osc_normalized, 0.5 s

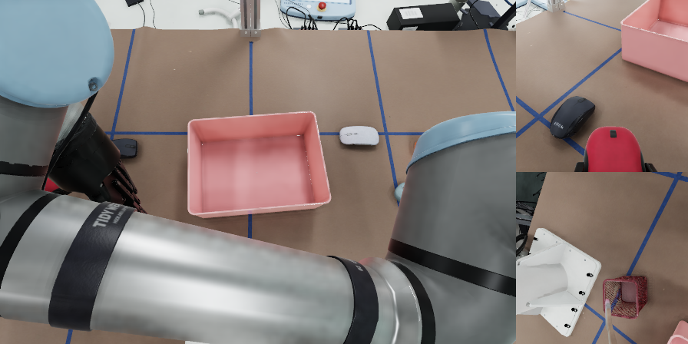R 297 151 281, -40 -24 -89, 79 39 -46, 6. L 407 426 121, 42 -56 -71, -80 -60 0, 56. Camera 228 -18 684, 34 -1 -94, -1 -100 1

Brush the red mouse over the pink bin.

[-0.005, -0.005, -0.035, 0.000, 0.000, 0.000, 1.00, -0.004, 0.010, -0.022, 0.000, 0.000, 0.000, 0.63]
